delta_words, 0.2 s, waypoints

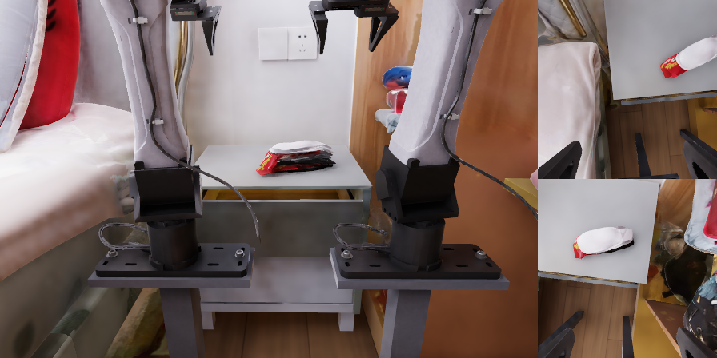R 143 -2 700, -2 90 43, 99 -3 10, 92. L -154 -2 705, 5 90 43, 99 0 -12, 92. Camera 285, -1 35 94, 100 2 0

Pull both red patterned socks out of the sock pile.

R left 6 down 46 away 53 tipnear 1 ccw 24 tipright 1 L right 44 down 44 away 34 tipaway 2 cw 17
